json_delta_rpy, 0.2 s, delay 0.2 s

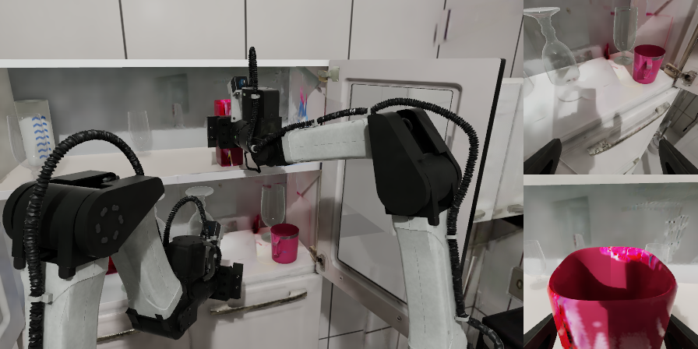R 545 -45 385, 99 15 1, 15 -99 0, 89. L 393 8 105, 84 -47 -26, -49 -87 -1, 87. Camera -268 93 528, 92 -25 -31, -26 -97 0

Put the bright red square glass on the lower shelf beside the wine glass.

{"right": {"position": {"x": -0.1, "y": 0.1, "z": -0.7}, "grip": 0.94}, "left": {"position": {"x": -7.9, "y": 34.4, "z": 28.1}, "rotation": {"roll": 0.5, "pitch": -0.9, "yaw": 6.6}, "grip": 0.93}}
